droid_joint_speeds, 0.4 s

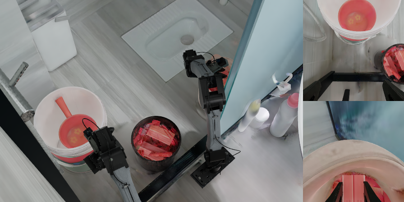R joints -29 126 93 -59 67 94, 278 -556 306, -47 -80 -38, -86 52 -3, 32. L joints -15 77 98 -84 -8 -14, 273 167 506, 48 1 -87, 1 -100 0, 92. Camera -224 349 1874, 35 -31 -89, -66 -75 0

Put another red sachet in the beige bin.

[0.00, 0.01, 0.02, -0.03, -0.01, 0.01, 0.77, 0.00, 0.00, 0.00, 0.00, 0.00, 0.00, 0.00]
